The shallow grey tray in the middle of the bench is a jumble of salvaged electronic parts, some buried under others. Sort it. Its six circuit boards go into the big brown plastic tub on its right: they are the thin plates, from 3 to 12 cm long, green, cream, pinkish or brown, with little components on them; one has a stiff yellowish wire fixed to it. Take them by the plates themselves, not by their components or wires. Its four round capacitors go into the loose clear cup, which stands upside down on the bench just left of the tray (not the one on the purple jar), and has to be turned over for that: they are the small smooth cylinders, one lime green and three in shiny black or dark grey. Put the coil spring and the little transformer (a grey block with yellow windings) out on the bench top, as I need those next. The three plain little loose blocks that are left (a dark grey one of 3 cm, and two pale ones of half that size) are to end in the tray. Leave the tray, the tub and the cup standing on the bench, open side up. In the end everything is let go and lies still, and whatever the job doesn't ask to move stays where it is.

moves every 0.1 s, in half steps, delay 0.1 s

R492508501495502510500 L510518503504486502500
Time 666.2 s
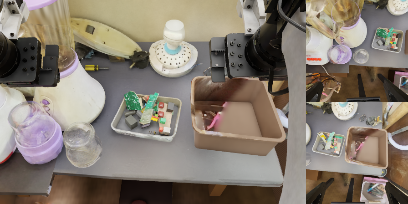C552 R539591337498588547600500504094 L448590332500590544600500500094

R486514503492504519500 L518538506508470505500
R478522502487506529500 L523556508514456505500
R472524500485506535500 L515552515523446508500
R468524497485506537500 L504550522531438511500
R464524495485506539500 L500552528533434511500
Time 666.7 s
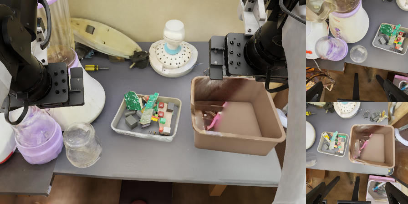C552 R538594338490590543599510500094 L454604330492591541599503514094

R470516493487504529500 L491524529529448509500
R470516493487504529500 L489524529529448509500
R470518495485504531500 L492530527531446509500
R474516494488502527500 L496536520525454508500
R472520494485504531500 L498544518526452506500
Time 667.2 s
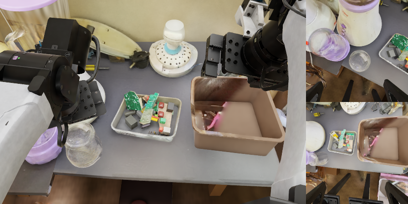C552 R534597338478590538597525496094 L457617332474586544591507540094

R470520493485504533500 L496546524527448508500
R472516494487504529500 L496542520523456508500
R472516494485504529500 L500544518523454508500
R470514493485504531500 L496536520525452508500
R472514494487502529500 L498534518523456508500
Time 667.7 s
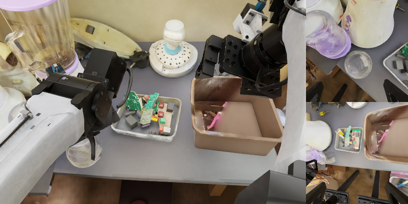C552 R531600339467588533592538491094 L459629334461582542579507560094

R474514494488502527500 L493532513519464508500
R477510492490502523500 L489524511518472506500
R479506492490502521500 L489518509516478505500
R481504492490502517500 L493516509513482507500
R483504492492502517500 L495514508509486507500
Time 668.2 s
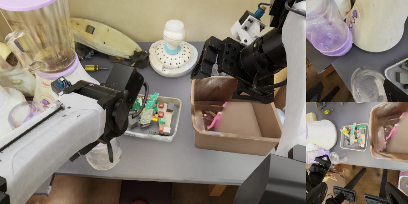C552 R529602339458586530588547488094 L460637336452578540568504573094

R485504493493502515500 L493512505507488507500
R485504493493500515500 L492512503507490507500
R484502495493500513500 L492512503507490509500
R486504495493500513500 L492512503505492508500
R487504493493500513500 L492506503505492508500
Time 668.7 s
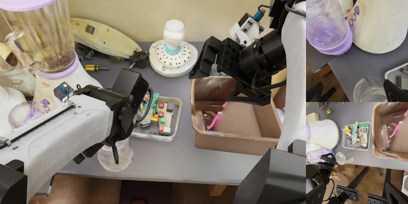C552 R528603339455585529586550487094 L461640337450577540564502577094

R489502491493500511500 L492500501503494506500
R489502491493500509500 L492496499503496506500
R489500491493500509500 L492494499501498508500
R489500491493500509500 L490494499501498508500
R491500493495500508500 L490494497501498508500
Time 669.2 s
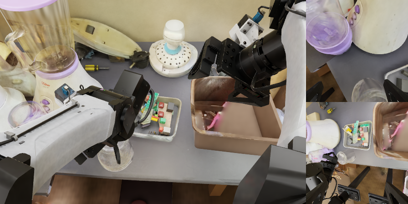C552 R527603339453584528584552486094 L461641337449576540562501578094

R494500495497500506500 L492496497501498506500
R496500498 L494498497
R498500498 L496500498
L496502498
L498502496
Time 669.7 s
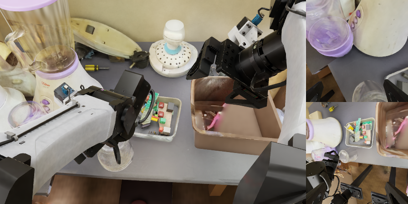C552 R526603338451583527583554485094 L460640337446574540562502579094

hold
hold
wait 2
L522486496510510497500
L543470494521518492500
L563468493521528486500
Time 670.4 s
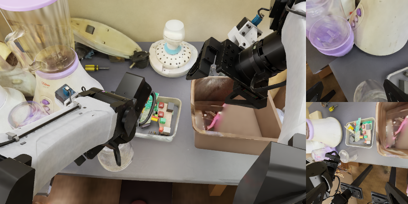C552 R526603338450583527583554485094 L461641336447574541564503577094

L566468500520528482500
L556480505511524485500
L552496503497524488500
L548502500489522487500
L546502500485522487500
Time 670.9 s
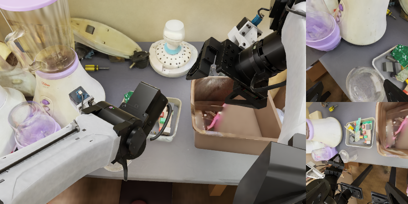C552 R526603338450583527583554485094 L470638334458574553574494567094

L544500502483520488500
L540498505483516490500
L536502505483514492500
L534504505480514494500
L532506503480512494500
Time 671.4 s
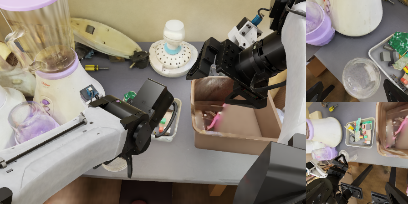C552 R526603338450583527583554485094 L475640333463580548579499561094

L532502505482512494500
L526498504489510493500
L520494504493508493500
L518492504497506492500
L518492506499506492500
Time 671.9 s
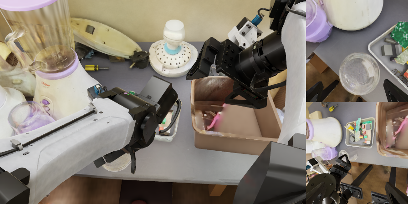C552 R526603338450583527583554485094 L477641333464583542581505559094

L517492508501504492500
L513492507501504494500
L510494505
L506496503
hold
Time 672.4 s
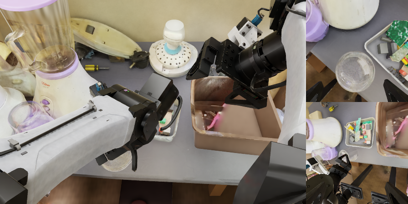C552 R526603338450583527583554485094 L479641334468585542582503557094

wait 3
L497510506
L495522512
L491536515
L489548513
L483550511
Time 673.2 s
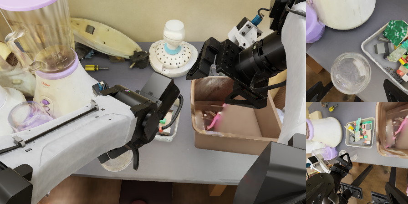C552 R526603338450583527583554485094 L480642335469585544583502556094

L485542509
L489534509
L489532507
L488532505
L486528503
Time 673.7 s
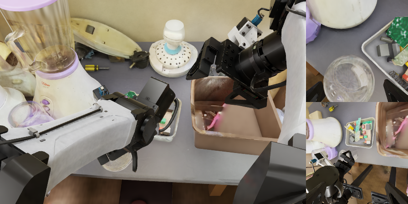C552 R526603338450583527583554485094 L479647337469584544583502555094

L486528501
L486530501
L486528499
L486524499
L488520499
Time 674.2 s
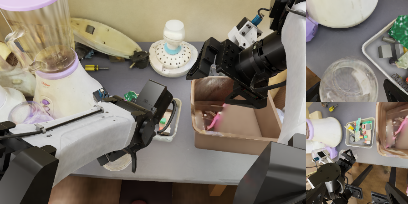C552 R526603338450583527583554485094 L479650338469584544583502555094

L488518497
L488520497
L486518495498496500494
L488516495498498500494
L492510497498498500488
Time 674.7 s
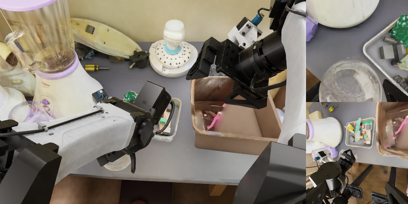C552 R526603338451583527583554485094 L478651338469585544583502556091

L494508497500498500488
L494506497500498500488
L496506498500498500488
L496506498500498500494
L496506498500498500494
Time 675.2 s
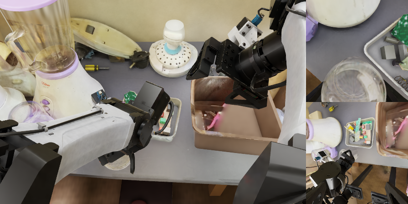C552 R526603338451583527583554485094 L477652338469585543583502556082

L496506498500498500494
L496506498500498500504
L496506498
L496506498
L496506498
L496506498
L496506498
L496506498
R494506501495502506500 L496476498
R488510501493504513500 L496446498
R488510501493504513500 L496442498
R484512505492504519500 L498420500503500492500
R479510508492506525500 L500408500507500487500
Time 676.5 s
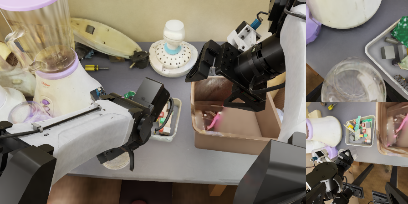C552 R525605337449582525581556483094 L477648338469585542583503556082

R477514508487506529500 L504416502508502473500
R477514510487508533500 L510430505511504461500
R477516510485508533500 L513450507512506455500
R477516510485508535500 L523460510512508451500
R477514510485508535500 L531464513515510447500
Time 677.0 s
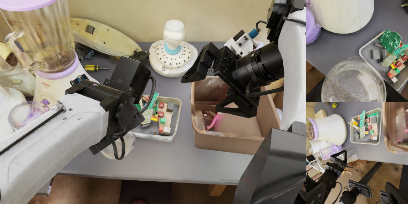C552 R522607337440577523573564477094 L476637339484587546580484557082

R477512510485508535500 L533464513517512445500
R477512510485508535500 L535458515519512443500
R475512510485508535500 L537452517521512444500
R475512510485508535491 L538448519523512444500
R477510510485508535491 L538448519523512444500
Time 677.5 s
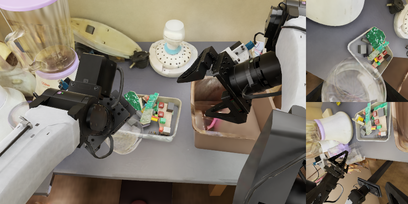C552 R519610338429568520562573470093 L478634339512586550571457556082

R477510512485508535487 L536446519525512442500
R479510512485508535491 L536442519525512442500
R479510510485508537487 L536440519527512440500
R479510510485508537492 L538436521527512440500
R479508510485508537488 L536436519527512438500
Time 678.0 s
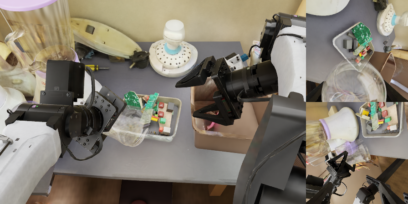C552 R515613339420558518549579463072 L480631341538574556554433551082

R479508510485508535491 L536432519529512438500
R479508510483510535488 L535430517529512438500
R479508510483510535492 L535426517531512441500
R479506510483510537490 L532422519533512441500
R479506512483508537493 L531422517533512441500
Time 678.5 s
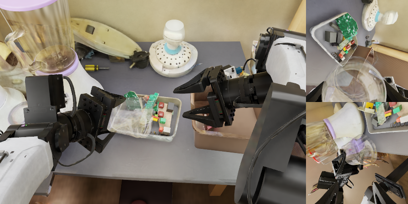C552 R512615339413546518535583456054 L482629342559553561528416546082

R477508512483508537493 L527420516533512441500
R475510512483510537500 L525420516531512441500
R477508510485508533500 L523418514530512452500
R479504510488506527500 L521414512527512466500
R483502513490506523500 L517414510528510476500
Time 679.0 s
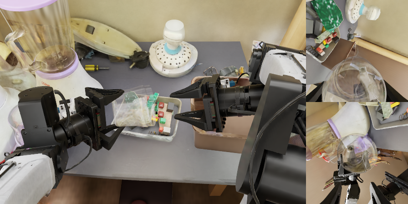C552 R509618340408534519520584449046 L485624344572526564498408539082

R485504509490506521500 L515424507524510482500
R485504509490504519500 L514436505520508484500
R485504509490504519500 L514446503516508483500
R487502509490504517500 L512454499513508487500
R489502507489504515500 L512462497513508491500
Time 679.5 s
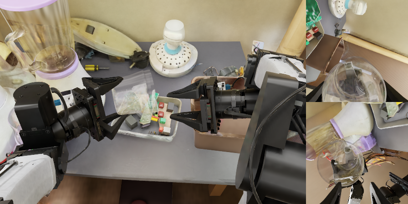C552 R508619340406528520514584448046 L486617346574514565489406533082

R492500505491502513500 L510466497512508495500
R493500505491502511500 L510470497512506497500
R494500503491502511500 L508474497510506499500
R494500503491502511500 L508474497510506499500
R494500501491502509500 L508476497510506499500
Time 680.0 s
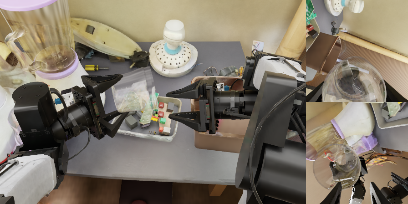C552 R507619341406526520512584447046 L486615347575511565487406531082

R496498500493500507500 L506480497508504499500
R496498500 L504484498506502501500
L502490500
L500492500
R500496500 L500494500
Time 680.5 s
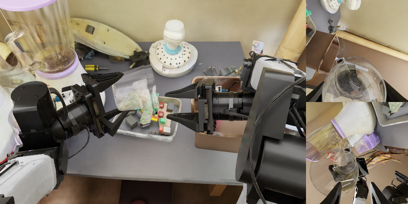C552 R506619341405523520508582443046 L487613346576508564486405529082

L500494502
hold
hold
hold
hold
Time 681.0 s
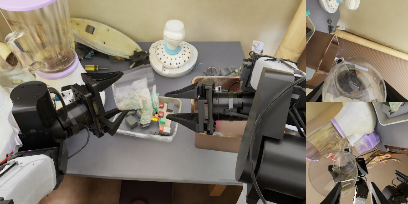C552 R506619341405523520508582443046 L487612346576508564487405528082

hold
hold
hold
hold
R490502505500500498494
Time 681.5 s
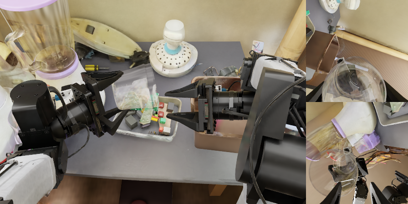C552 R506619341405523520508582444046 L487612346576508564487405528082

R479504510500500498494
R471506512500500498489
R469506507502502498492
R481502506502504500495
R485502509
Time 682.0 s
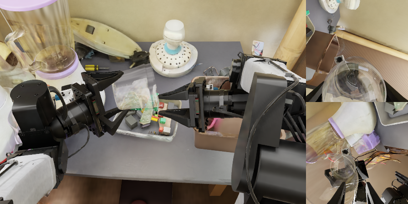C552 R501620342405524518510582443033 L487612346576508564487405528082

R487502509
R484504505
R488498505
R487498507
R488498505
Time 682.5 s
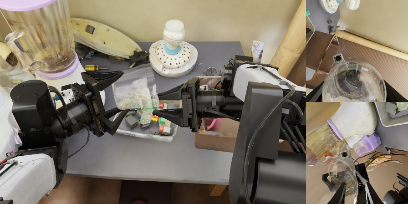C552 R499621343405525519510581443032 L487612346576508564487405528082

R488498501
R492496501
R496496504
R496496502
R496496498504502500494
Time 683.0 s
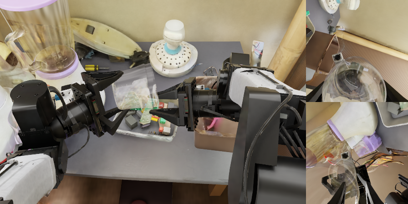C552 R497622344405525519509581442032 L487612346576508564487405528082

R498496498504502500494
R498496496504502500488
R500498498506500501488
R500498498504500500488
R500498500504500500491
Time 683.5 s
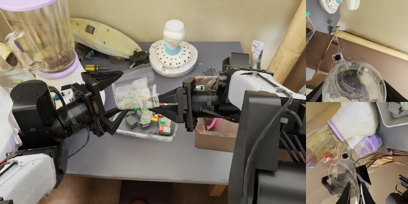C552 R497622344405524520509581442015 L487612346576508564487405528082

R500498500504500500492
R500498498502500500495
R500498498502500500495
R500498500502500500495
R500498500502500500495
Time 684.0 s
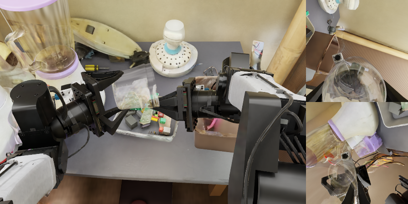C552 R497622344405524520509582443006 L487612346576508564487405527082

R500498500502500500504
hold
hold
hold
L500502500498500498514
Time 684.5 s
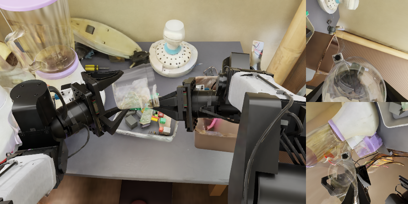C552 R497621344405524521509582443006 L487612346576508564487405527082

L500502500498500498513
L500502500500500500509
hold
L500504500
L500504500
L491504491
L481502484
L467502469
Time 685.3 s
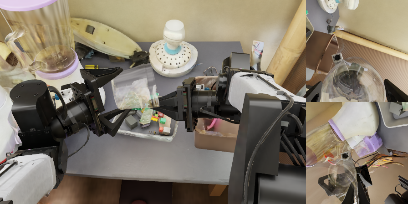C552 R497621344405524521509582444006 L486611346576508564486405527093

L456502454
L461516440501508514500
L472526435502516528500
R502504500 L480534432503520538500
R502504500 L482536434504524543500
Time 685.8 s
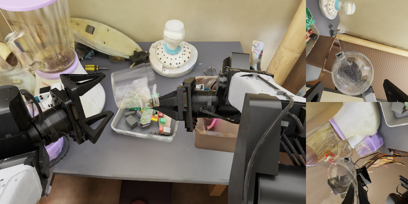C552 R497621344405523521508582444006 L477610340575511566495402522094

R502504500 L484540430504524545500
R502504500 L486546427502524544500
R502504500 L489544425502524542500
L487542425502524540500
R492510497503496484500 L484536428504522543500
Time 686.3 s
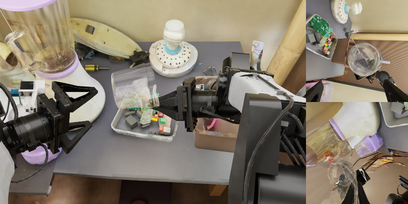C552 R497621344405523521508582444006 L471612333574530561528405512094

R484514497509492471500 L482530432506522545500
R474512496514490459500 L481524436506522545500
R472504500520488454500 L479520442506522545500
R474504502524490450500 L477518446506522545500
R477508506524490450500 L474516450506520543500
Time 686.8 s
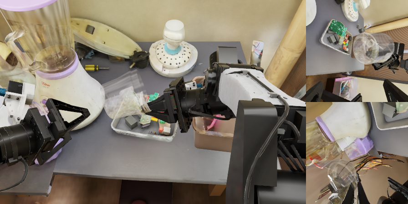C552 R492624342410540516527582449006 L464616325567547557558418500094

R479520506523490448500 L474514454504520543500
R481524510523492448500 L472512457504520543500
R483526511523492448500 L471508461506520543500
R483524513525492448500 L469506463506518543500
R484524519527492448500 L469504465506518543500
